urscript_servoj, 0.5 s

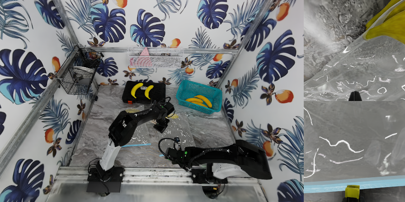R joints 73 77 29 -33 20 65, 114 -125 16, 36 4 -93, 12 -99 1, 11. L joints -48 123 97 -57 10 -101, 273 -39 61, -5 -19 -98, 80 -60 7, 0. Camera -122 48 878, 63 -1 -78, 1 -100 2
servoj([1.2745, 1.3457, 0.5048, -0.5764, 0.3494, 1.1302]) # right
rq_move(224) # right
servoj([-0.8458, 2.1413, 1.6951, -1.0028, 0.1683, -1.7594]) # left
rq_move(255) # left

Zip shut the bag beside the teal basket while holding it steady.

servoj([1.0214, 0.9763, 0.3204, -0.6871, 0.2966, 0.8670]) # right
rq_move(255) # right
servoj([-0.8471, 2.1547, 1.6978, -1.0116, 0.1413, -1.7636]) # left
